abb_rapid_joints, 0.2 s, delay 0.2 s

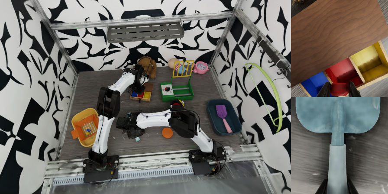R joints 71 127 93 -51 8 54, 162 103 16, 14 4 -99, 28 -96 0, 23. L joints -30 136 118 -60 4 16, 451 63 62, 16 -15 -98, -68 -73 1, 23. Camera -181 50 940, 56 -3 -83, -8 -100 -2
T_ROB_R: MoveAbsJ [70.9,126.7,93.3,-51.2,7.5,54.3], vmax, fine, tool0;
T_ROB_R: g_MoveTo 23.3;
T_ROB_L: MoveAbsJ [-29.7,135.7,118.1,-60.1,3.6,15.8], vmax, fine, tool0;
T_ROB_L: g_MoveTo 23.2;

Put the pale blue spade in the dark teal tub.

T_ROB_R: g_MoveTo 0.0;
T_ROB_L: MoveAbsJ [-30.1,135.7,116.9,-58.0,3.6,14.7], vmax, fine, tool0;
T_ROB_L: g_MoveTo 19.0;
